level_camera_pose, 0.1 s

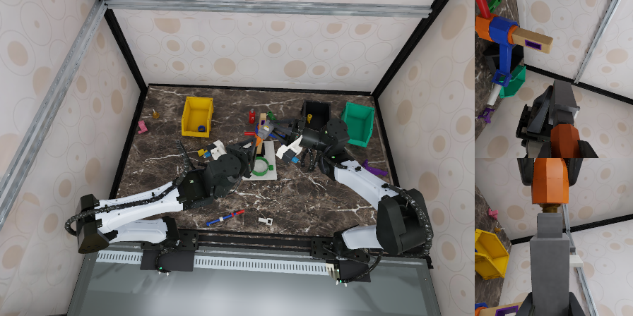R 107 668 463, -94 -5 34, 12 -98 17, 24. L 45 649 388, 52 20 83, -13 -94 31, 23. Camera 978, 0 89 47, 100 0 0
R527667366406495534512402517024 L511662347552520583487406531023

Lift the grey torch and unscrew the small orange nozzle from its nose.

R526667365406495533511402517000 L511662347553520582488406531000
